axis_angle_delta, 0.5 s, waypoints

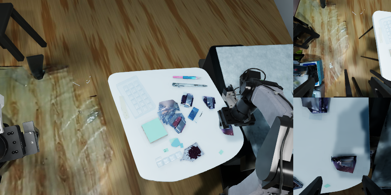R 267 -355 48, -5 3 -100, -10 -99 -2, 65. L 276 280 324, 48 1 -88, 1 -100 0, 92. Camera 69 11 816, 44 -10 -89, -22 -98 0

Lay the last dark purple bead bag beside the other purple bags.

right position: 0.5 -0.5 0.9; rotation: -0.26 -0.63 0.74 4.4; gripper: 6.6
left position: 0.0 0.0 0.0; rotation: -0.89 -0.34 -0.30 0.1
